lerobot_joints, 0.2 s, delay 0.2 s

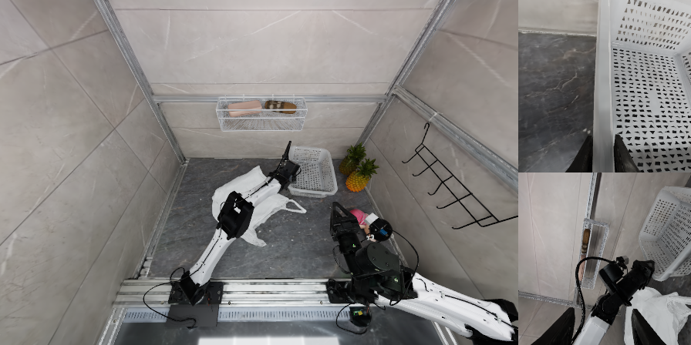R joints 66 26 24 4 62 75, 209 -196 300, 100 8 0, 2 -24 -97, 52. L joints -41 145 125 -23 -17 -32, 526 -98 98, 72 -25 -65, -14 -97 21, 17. Camera -50 64 802, 65 0 -76, 0 -100 0
{"right_j1.pos": 65.7, "right_j2.pos": 26.4, "right_j3.pos": 23.9, "right_j4.pos": 3.7, "right_j5.pos": 61.5, "right_j6.pos": 74.9, "right_grip.pos": 55, "left_j1.pos": -41.4, "left_j2.pos": 144.9, "left_j3.pos": 125.4, "left_j4.pos": -23.3, "left_j5.pos": -17.3, "left_j6.pos": -31.8, "left_grip.pos": 19}

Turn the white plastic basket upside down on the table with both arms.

{"right_j1.pos": 65.7, "right_j2.pos": 26.3, "right_j3.pos": 24.1, "right_j4.pos": 3.7, "right_j5.pos": 61.5, "right_j6.pos": 74.9, "right_grip.pos": 54, "left_j1.pos": -44.3, "left_j2.pos": 140.3, "left_j3.pos": 127.8, "left_j4.pos": -29.0, "left_j5.pos": -21.6, "left_j6.pos": -33.5, "left_grip.pos": 0}
